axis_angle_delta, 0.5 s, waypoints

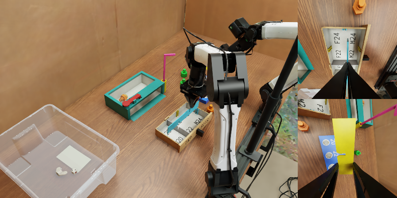R 280 -273 162, 56 26 -78, 83 -18 53, 33. L 251 -13 113, -3 6 -100, -100 7 3, 2. Camera -44 666 779, 46 -60 -66, -79 -61 0

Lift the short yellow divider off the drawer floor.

right position: 0.0 0.1 0.1; rotation: 0.60 -0.53 0.60 0.7; gripper: 2.7
left position: 0.5 -0.9 -0.8; rotation: 0.37 -0.93 0.00 1.6; gripper: 0.0
